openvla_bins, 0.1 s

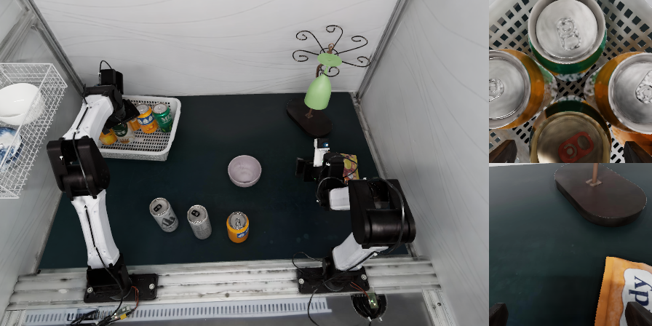R 234 -9 994, -11 -46 88, 99 -3 11, 89. L -451 -148 1013, -33 15 93, 76 -54 36, 85. Camera 892, 0 -54 -84

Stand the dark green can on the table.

128 128 128 128 128 128 255 127 129 130 128 128 128 247
